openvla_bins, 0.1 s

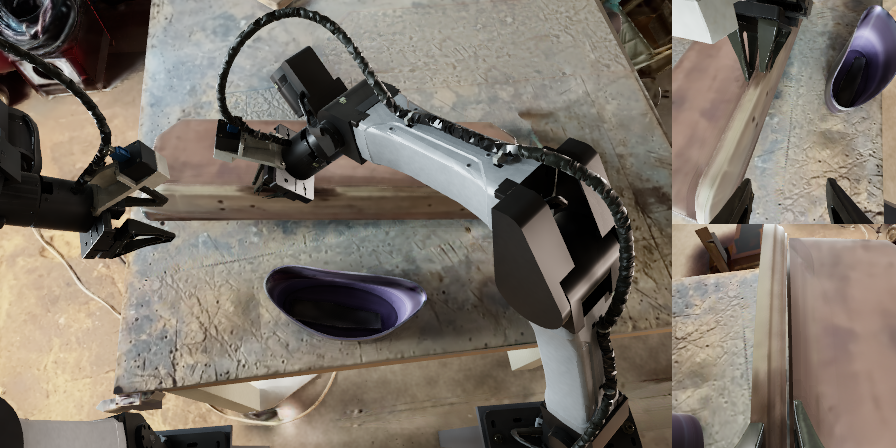R -113 -52 680, -67 37 64, -2 -87 49, 18. L -226 -7 593, 67 12 73, 32 84 -43, 53. Camera 705, -3 -43 -90

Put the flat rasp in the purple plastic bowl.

128 130 131 129 129 128 0 128 128 128 128 128 128 148
